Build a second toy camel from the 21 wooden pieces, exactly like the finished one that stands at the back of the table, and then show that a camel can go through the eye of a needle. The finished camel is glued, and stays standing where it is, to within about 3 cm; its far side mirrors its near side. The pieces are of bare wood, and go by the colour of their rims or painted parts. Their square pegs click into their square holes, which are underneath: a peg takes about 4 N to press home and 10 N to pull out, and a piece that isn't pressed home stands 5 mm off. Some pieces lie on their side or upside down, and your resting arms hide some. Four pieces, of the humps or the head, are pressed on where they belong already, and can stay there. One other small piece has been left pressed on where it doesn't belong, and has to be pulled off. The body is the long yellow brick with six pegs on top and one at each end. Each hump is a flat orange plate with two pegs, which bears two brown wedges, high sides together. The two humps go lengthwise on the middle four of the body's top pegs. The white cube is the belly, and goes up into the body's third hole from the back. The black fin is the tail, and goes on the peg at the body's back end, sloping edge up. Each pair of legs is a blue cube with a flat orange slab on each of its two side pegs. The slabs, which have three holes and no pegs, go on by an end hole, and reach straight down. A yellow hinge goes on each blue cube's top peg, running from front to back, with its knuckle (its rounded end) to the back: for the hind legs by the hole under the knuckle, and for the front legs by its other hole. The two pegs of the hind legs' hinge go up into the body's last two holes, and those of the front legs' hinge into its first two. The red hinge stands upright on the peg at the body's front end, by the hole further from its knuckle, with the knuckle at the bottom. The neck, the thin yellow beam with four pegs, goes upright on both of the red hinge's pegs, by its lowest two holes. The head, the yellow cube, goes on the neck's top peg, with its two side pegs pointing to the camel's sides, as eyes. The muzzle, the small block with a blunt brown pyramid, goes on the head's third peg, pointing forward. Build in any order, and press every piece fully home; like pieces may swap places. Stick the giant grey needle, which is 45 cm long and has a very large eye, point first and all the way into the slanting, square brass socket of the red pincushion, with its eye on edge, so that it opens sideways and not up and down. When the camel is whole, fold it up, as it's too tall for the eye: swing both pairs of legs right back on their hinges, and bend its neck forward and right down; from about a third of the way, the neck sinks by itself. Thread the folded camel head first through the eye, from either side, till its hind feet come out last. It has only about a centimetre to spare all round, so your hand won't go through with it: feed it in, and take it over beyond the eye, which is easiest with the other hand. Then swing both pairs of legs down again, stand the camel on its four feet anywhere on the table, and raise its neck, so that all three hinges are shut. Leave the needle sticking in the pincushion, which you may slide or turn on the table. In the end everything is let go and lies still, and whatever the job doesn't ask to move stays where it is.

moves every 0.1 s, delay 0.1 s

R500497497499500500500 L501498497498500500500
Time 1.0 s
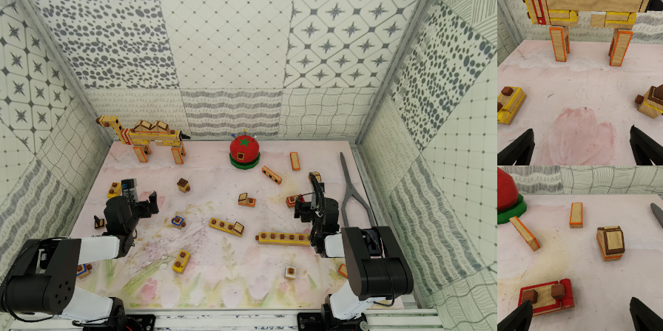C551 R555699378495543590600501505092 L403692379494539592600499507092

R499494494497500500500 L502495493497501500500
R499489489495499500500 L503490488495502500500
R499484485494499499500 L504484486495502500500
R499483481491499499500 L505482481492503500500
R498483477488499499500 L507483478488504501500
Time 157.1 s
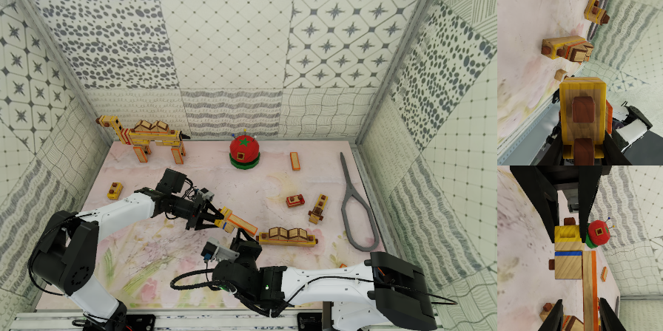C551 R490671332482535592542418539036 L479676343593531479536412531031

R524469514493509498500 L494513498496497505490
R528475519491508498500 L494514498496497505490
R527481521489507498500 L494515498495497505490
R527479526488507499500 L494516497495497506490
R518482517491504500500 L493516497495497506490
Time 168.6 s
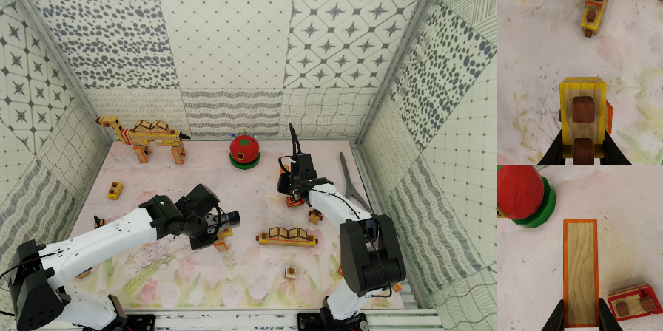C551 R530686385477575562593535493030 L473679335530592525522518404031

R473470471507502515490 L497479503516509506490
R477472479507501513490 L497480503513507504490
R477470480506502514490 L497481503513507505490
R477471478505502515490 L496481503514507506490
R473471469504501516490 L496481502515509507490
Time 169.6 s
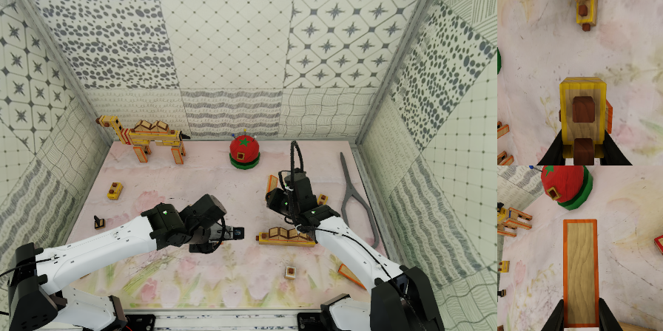C551 R514675361457563565579561492031 L473676333523589539495541409031

R481475477502502515490 L493485502512506506490
R479476475501502515490 L492485502513507507490
R475475468500501517490 L493486501514508509490
R483476478501502513490 L494487502512506507490
R485477479500503514490 L493487503513506508490
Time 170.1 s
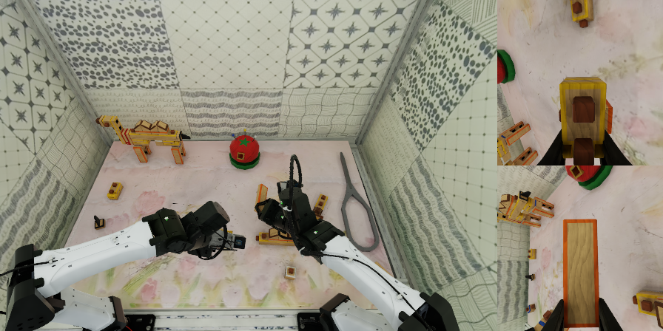C551 R506668349445555563567574493031 L474675333519587546482549415031

R483480476499503514490 L492487503514507509490
R481481473499502514490 L493487501514508509490
R480477473499502515490 L494485501516510511490
R482476476498504515490 L494483502518510512490
R486480483499504512490 L494483504515508509490
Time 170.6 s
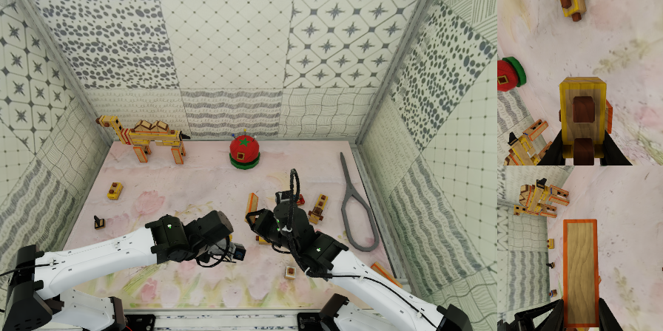C551 R498664338437550560556583490031 L473675331514583553464555424031

R486484489499504511490 L493483504516508510490
R486487493500505509490 L493482505517508510490
R487487495501504508490 L495483504516507508490
R487489499502503506490 L495482504517508510490
R488491504503504504490 L495481504518508511490
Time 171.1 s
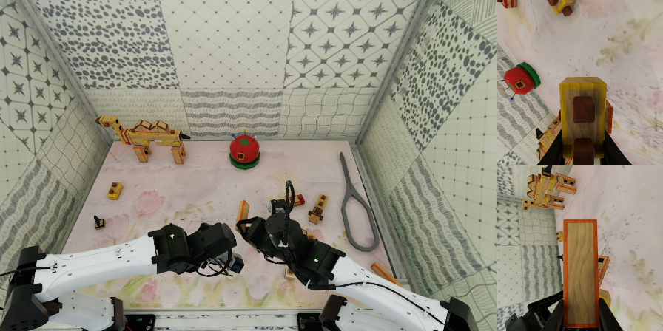C551 R492663333434547558549586486031 L472674331511578562447557437031

R490492504503503503490 L495481504516506508490
R493489503503503504490 L495481504517507510490
R497486504504503504490 L494481505518507512490
R497485503504502504490 L495480503520509514490
R497486503504502504490 L495480503521510516490
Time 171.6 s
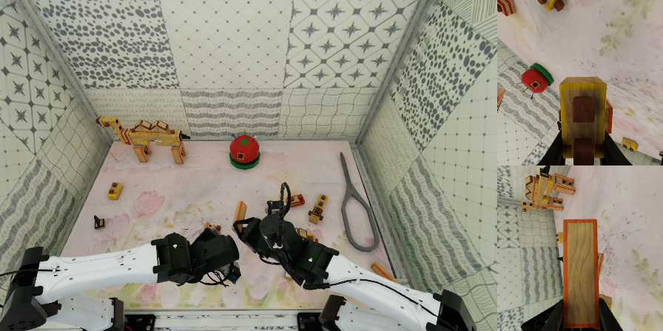C551 R491664333435547559549586485031 L473673330508570571431555454031

R497487502504501504490 L494480503522509517490
R497487502504501503490 L494478504522509517490
R497488502504501503490 L495478504523508517490
R498488502503501503490 L495478504523508517490
R498488502503501503490 L495478503522507517490
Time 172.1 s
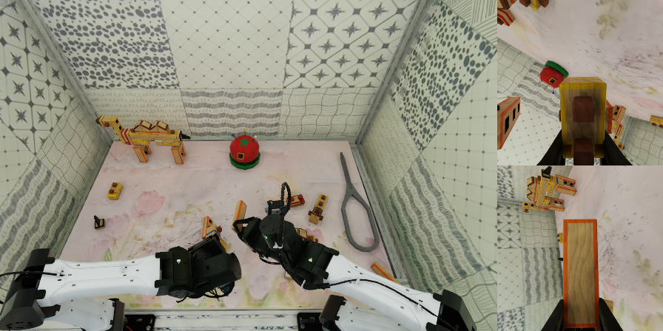C551 R490664333434547559548586485031 L473671328506556583414544476031

R498488501503501503490 L496477503521506516490
R498488501503501503490 L497477503520504514490
R498488502503501503490 L497478503519503513490
R498488501503501503490 L497481503515501509490
R498488501503501503490 L496484504511500506490
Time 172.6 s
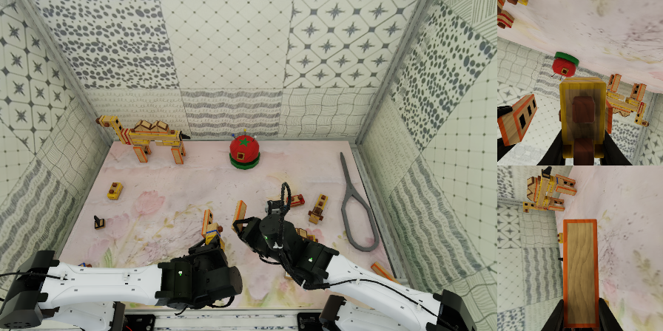C551 R490664333434547559548586485031 L473668328506543590405531492031

R498488501503501503490 L496487504509499503490
R498488501503501503490 L495488503508498502490
R498488501503501503490 L495489503507498501490
R498489502503501503490 L495488503506498500490
R498489502503501503490 L496488502506498500490
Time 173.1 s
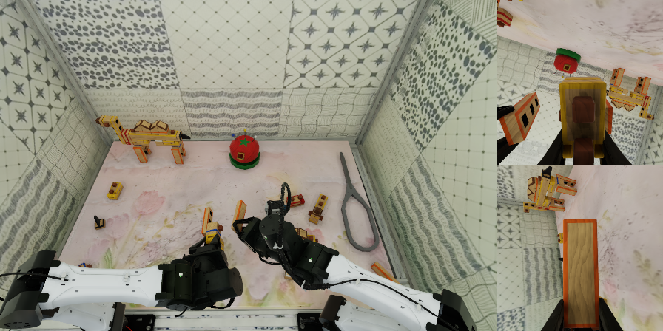C551 R490663333434546560548587486031 L473668328506541591405529493031

R499490502503501502490 L495489502506498500490
R499492501 L495489502506498500490
R499492501 L495489502506498500490
R499493501 L495488502506497500490
R499493501 L495488502506497500490
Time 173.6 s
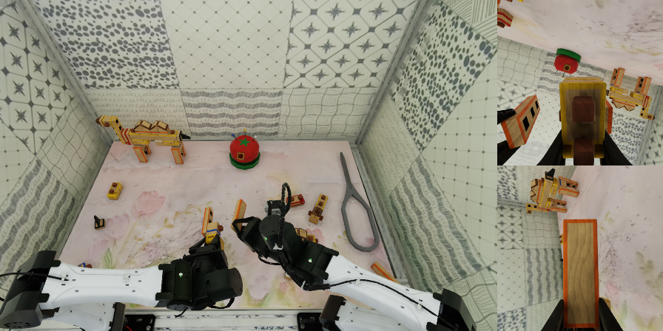C551 R490663333435545561547587486031 L473668328506541591405529493031

R499493501 L495488502506497500490
R499493501 L495488502506498500490
R499493501 L495488502506498500490
R499493500 L496489502505498500490
R499494500 L496490502505498500490
R499494500 L496490502504498500490
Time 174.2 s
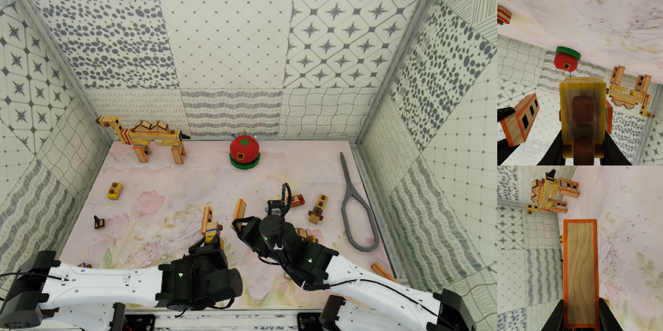C551 R490663333435545561547587487031 L473667328506540592405529493031

R500494501 L496490502504498500490
R500494501 L497491502504498500490
R500494501 L497490502504498500490
R500494501 L497490502504498500490
R500494501 L497490502504498500490
R500494501 L497490502504498499490
R499495501 L497490502504498499490
R499496501 L498491501504499499490
R499496501 L499492501503499499490
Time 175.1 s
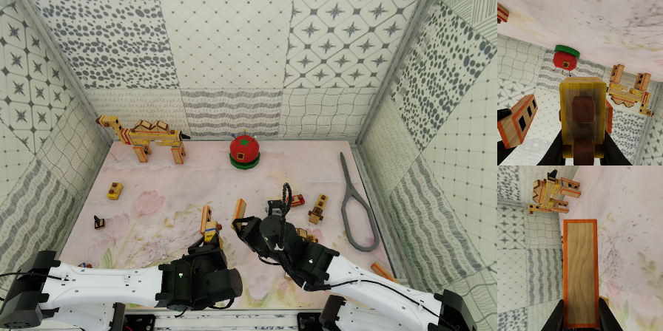C551 R490662333434544561547588487031 L472667328505539592404529493031

R499496501 L499492501503499499490
R499496501 L502491501504500501490
R499496501 L505490501505500502490
R499496501 L506489501506500502490
R499497501 L508489501505500501490
L509487501504500500490
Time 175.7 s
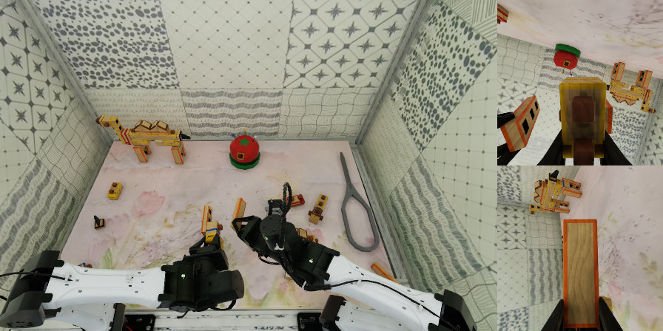C551 R490661334434543562546588487031 L474667328504537593404526494031

L510486502504500499490
L509487502503500499490
L505490502503499500490
L503491501503499499490
L502491501
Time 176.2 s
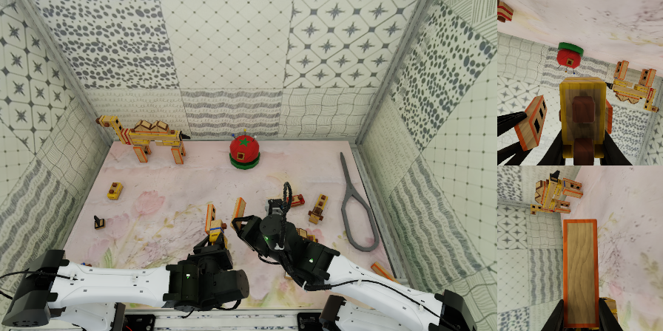C551 R490661334434543562546588488031 L477666328505536593404526495031

L500492501
L500492501
L500492501
L500492501
L500492501
L500492501
L500492501
L500494501
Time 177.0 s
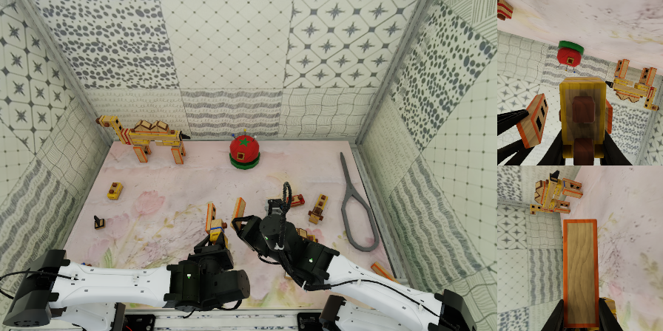C551 R490661334434543562546588488031 L477664328505535594404527495031

L500497500
hold
hold
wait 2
R494502500501499500490
R488503500502498500490
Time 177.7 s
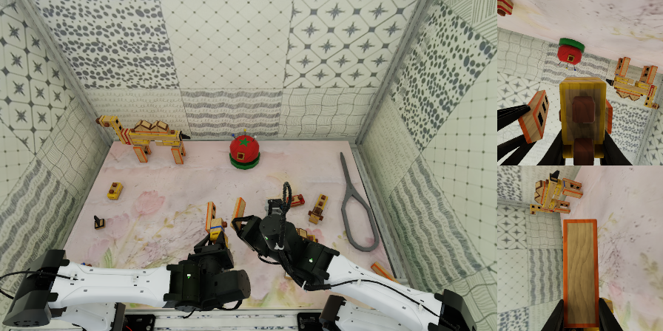C551 R490661334434543562546588488031 L477664329504534594404527495031

R486503499
R488502498
R491500499 L500501500499501500490
R492500499
R492500498 L502500500
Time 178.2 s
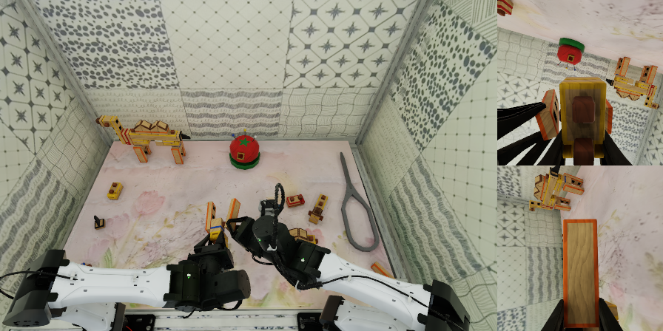C551 R485663334433543561547588490031 L477664328504534594404527495031

R492500497500498501490 L504499499499501498490
R495502498 L504498499499501497490
R497504498498498500490 L505497499499501496490
R501513499497499498490 L506494499501501495490
R505521500496500495490 L507490499502501493490
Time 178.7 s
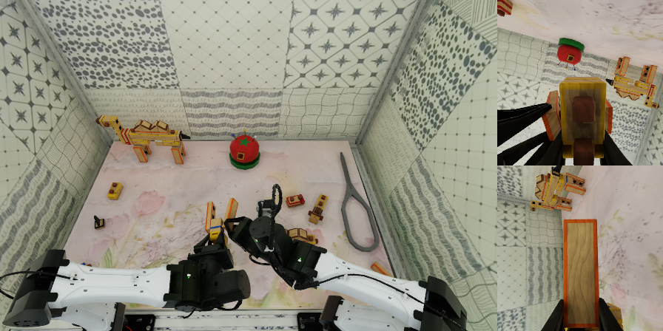C551 R484663334434542562547588491031 L476664328504534594404526495031

R507525499495501493490 L507487499502500493490
R509530499495501491490 L507485499503500492490
R508529498493498496490 L506486499503500492490
R508530499492495499490 L506487499503500492490
R507532498491493503490 L507486499502500492490
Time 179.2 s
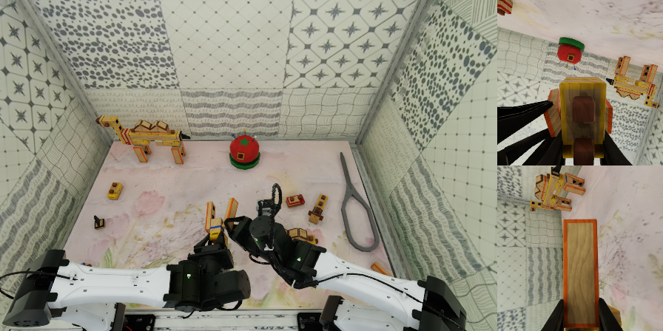C551 R484663335432541560545589490031 L477663328504533594404526495031

R507533497490492505490 L508486499502500491490
R505529497491491506490 L508488499502501491490
R504526496490491507490 L508490499501501492490
R501521494491491507490 L509491499501501492490
R498516493492491507490 L510494498500502493490
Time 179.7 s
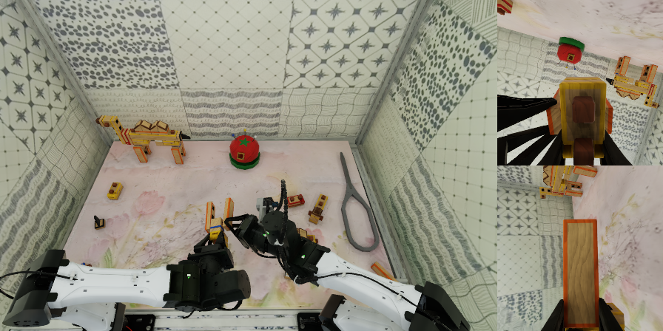C551 R484663335419532549533594493031 L477663329504533594404527495031

R495513491494492505490 L511495498499502492490
R493511488495492504490 L512496497498502492490
R493509487495493503490 L514497497498503491490
R494509488495493502490 L514497497497503491490
R494510487495493501490 L517496496497503490490
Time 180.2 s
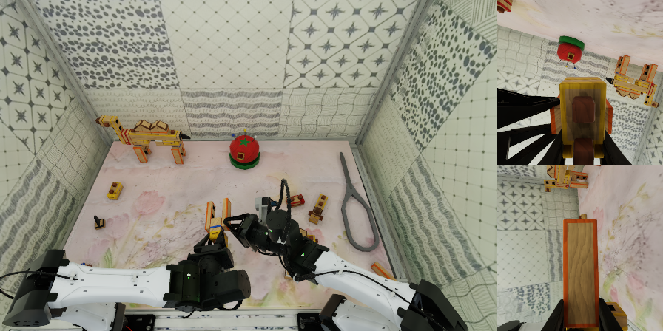C551 R483663335416529546528596493031 L477663329504533594404527495031

R493511486495492501490 L519495495497504488490
R492512484494492501490 L522493495497504486490
R491513482494491501490 L524492494497504485490
R491513482494491501490 L524492494497504484490
R491513482494491500490 L524492494497504484490
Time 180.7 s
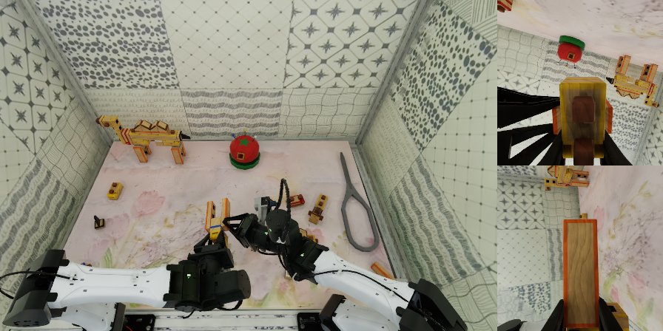C551 R482663335415528545528596493031 L477663329504533594404527495031

R491513482494491500490 L525492494496505484490
R492513482494491500490 L525492494496505484490
R492513482494491500490 L525493494496505484490
R492513482494491500490 L525492494496505484490
R492514482494491500490 L525492494496505484490
R492513482494491500490 L525492494496505484490
R491513482494491500490 L525493494496505484490
R494513485494493500490 L519493496497503488490
R496513487494494500490 L512494498498502491490
R498513489495495500490 L509494499499502493490
R499513490495496499490 L506496499499502496490
R499514490495496499520 L506496499499502495490
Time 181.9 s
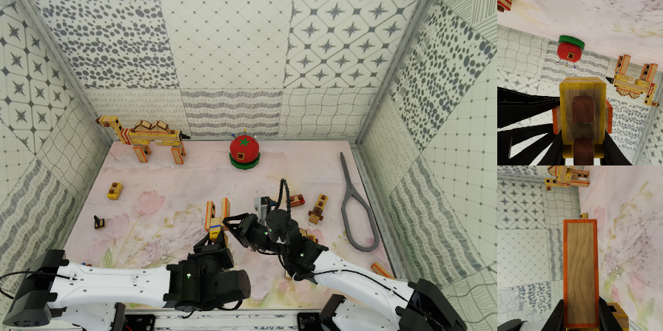C551 R482663335415528545528596493031 L476663329504533594404527495031

R499515490494496499520 L506496499499502495490
R506512492495497499518 L506496499499502495490
R514508494496498499500 L504497499499501496490
R525503495497498499500 L503498499498501497490
R533499496497499498500 L503498499498501497490
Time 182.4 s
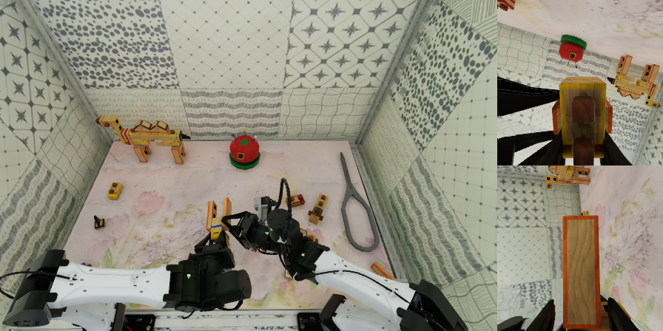C551 R484661335415526545526596493049 L478662328505532595404529495031

R531501493497498497500 L500499501497500497490
R526504490496497496500 L496502503495498498490
R514509489495495496500 L491505507491496497490
R507511490495495496500 L488507509489494496490
R501511491495495497500 L483511513485491495490
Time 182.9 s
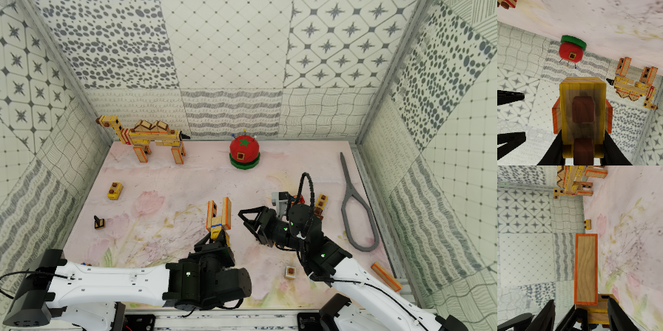C551 R494658336416527547527596494049 L477661330503536593406532491031

R500508492497496498500 L480513514483490495490
R501505494497497499500 L478515515481488493490
R501504495498498499500 L477517514479487493490
R501504495498498499500 L477518513478487491490
R501504495 L478518512478486490490
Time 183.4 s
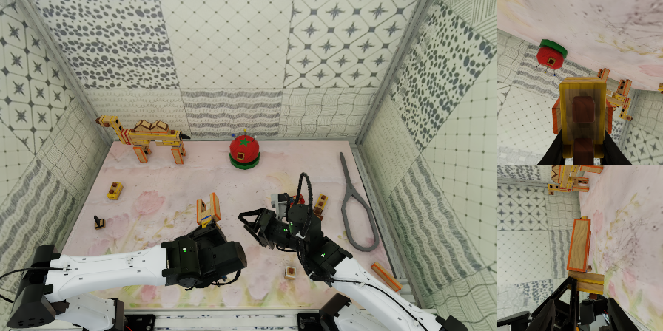C551 R494659335415528545528596493049 L468663337492552585412536469031

R501503496 L479518511478486488490
R501503496 L481516510478486487490
R501503496 L483516509479486486490
R501503496 L484516509479486486490
R501503496 L485516508479486485490
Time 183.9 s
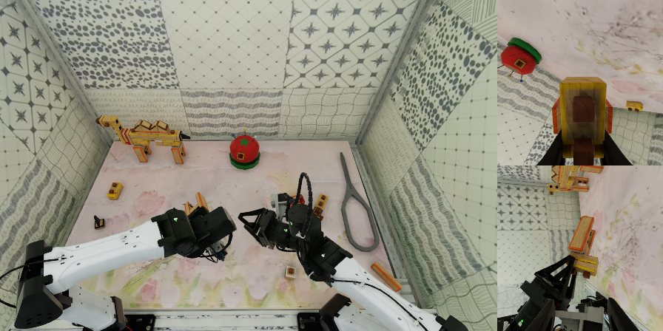C551 R494659335415529545528596493049 L459666344485571569427539444031

R501503496 L486516508480486485490
R500502497 L487515507480486484490
R500501498 L488514506481485483490
R500501498 L488514506481485483490
L489513506482485482490
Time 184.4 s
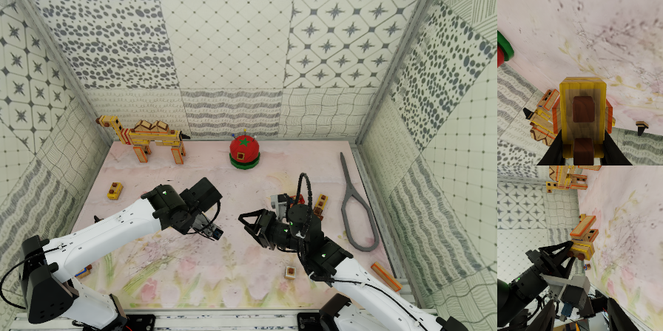C551 R494659334415529544529595492049 L451669351484585551449537422031

L490513506482485482490
L491512506483485481490
L492512506484484480490
L492511505484484480490
L493510505484484480490
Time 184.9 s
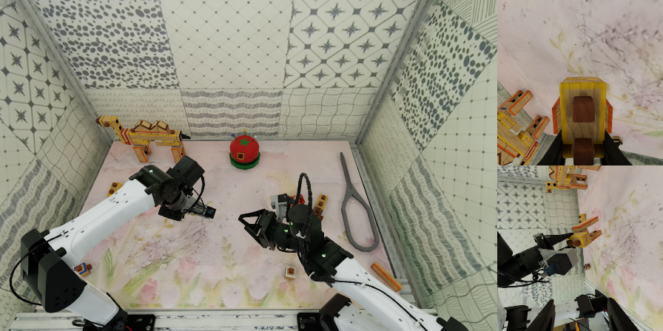C551 R494659334415529544529595492049 L444673356490594534476530408031

L494510506485484479490
L495509506486484478490
L495509506486484478490
L496508507487484478490
L498508507487484477490
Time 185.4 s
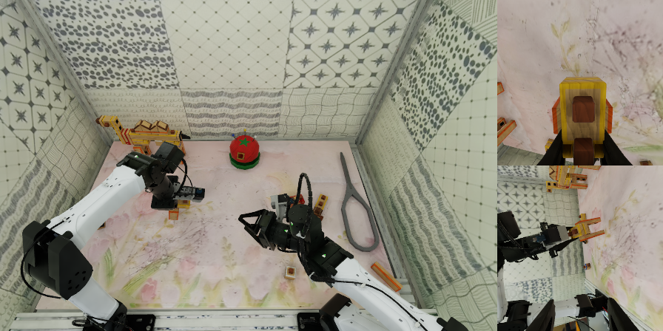C551 R494659334415529544529595492049 L436676362502598520504520402031

L499508506488485478490
L500507505489486478490
L502506505491487480490
L503506504492489480490
L506507503494492483490
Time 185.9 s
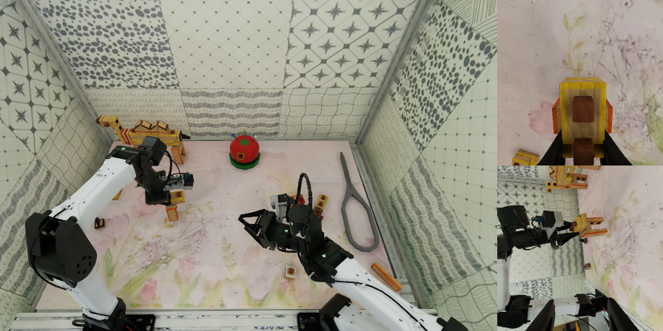C551 R494659334415529544529595492049 L431679365515598511527507404031

L508509503496495485490
L510510502497497488490
L510511500497498489490
L508513498497499490490
L508513498497499491490
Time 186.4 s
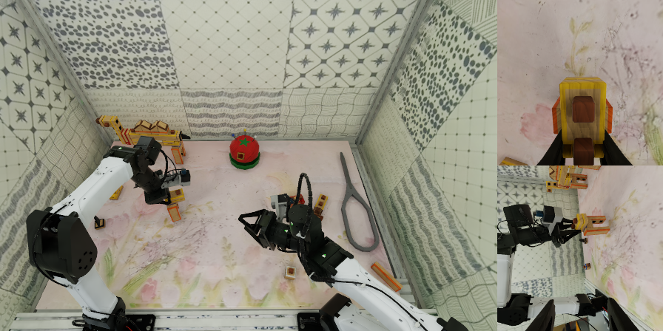C551 R494659334415529544529595492049 L431682367520597511533503406031

L508513498497500492490
L508511498498500492490
L508509498498500492490
L508507497497501492490
L508504497498501492490
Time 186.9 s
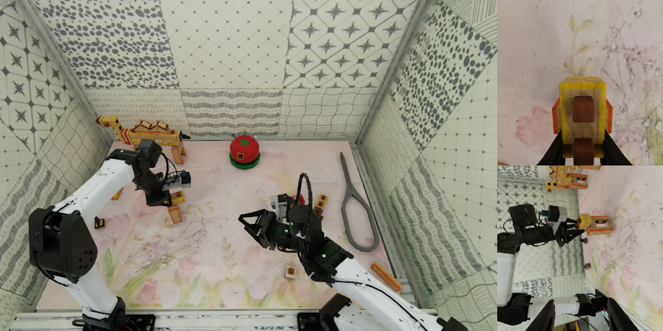C551 R494659334415529544529595492049 L431684367520597510533503406031

L508504497498501492490
L508504497498501492490
L507504497498501492490
L507504496497501492490
L507504496497501492490
L507504496497501493490
L507504496497501493490
L507504496497501493490
L507504496497501493490
L507504496498501493490
L507503496498501493490
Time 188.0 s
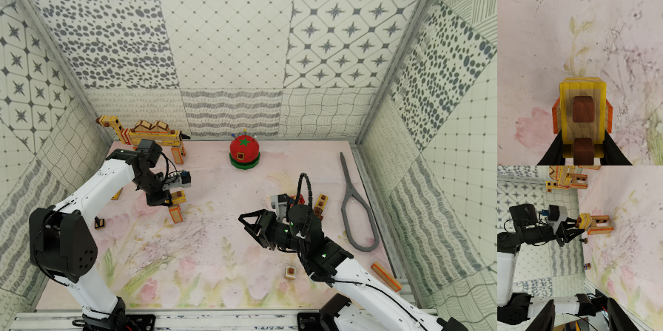C551 R494659334415529544529595492049 L432685367522597510534502406031

L505502497498501494490
L505501498499501495490
L505501498499501496490
L505501498499501496490
L504501498499501496490
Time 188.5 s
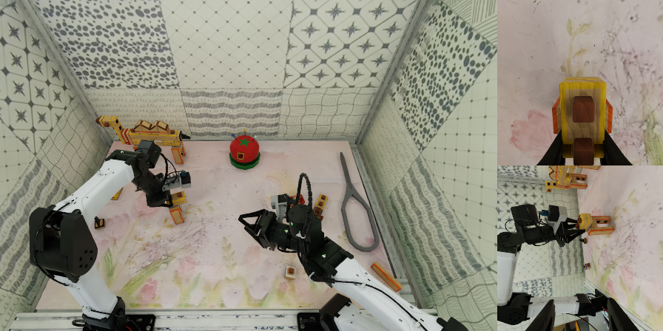C551 R494659334415529544529595492049 L432685366524597509534500406031

L504501498499501496490
L504501498499501496490
L504501498499501496490
L504501498499501497490
L504501499
L503501499
L502501499
L502501499
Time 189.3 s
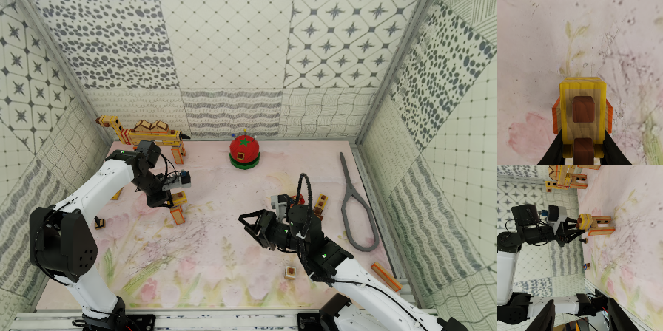C551 R494659334415529544529595492049 L433685366526596508534499406031

L502500499
L501502498500501499519
L500503498499501500519
L498495497499501500518
L496487497
L490476498499499500500
L486467499500497500500
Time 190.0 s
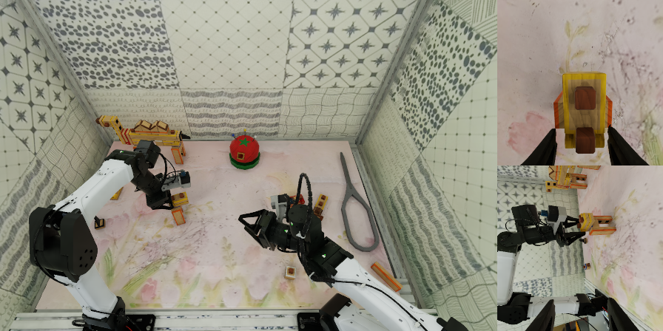C551 R494659334415529544529595492049 L432683367526596508534499406049

L475470503499491500500
L467476505498486501500
L461485508497481501500
L459492511496479501500
L470498507496483501500
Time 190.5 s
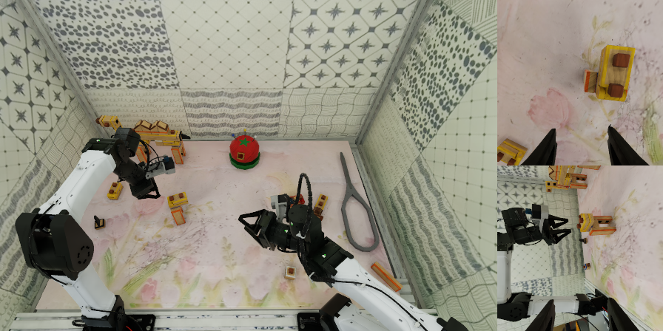C551 R494659334415529544529595492049 L419674372524596515551500414049

L470501509496483502506
L467501511497481502506
L471500511498484502500
L466502512498481502500
L465504514499480502500
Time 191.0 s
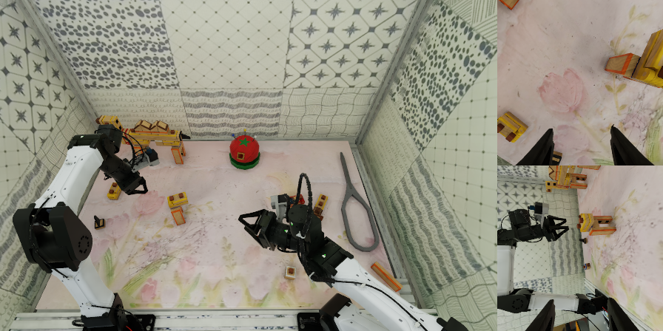C551 R494659334415529544529595492049 L407675376521596516568497427054

L471503513499483502500
L467505514499482503505
L465505518500480503505
L469504516501483503500
L465506517501481503500
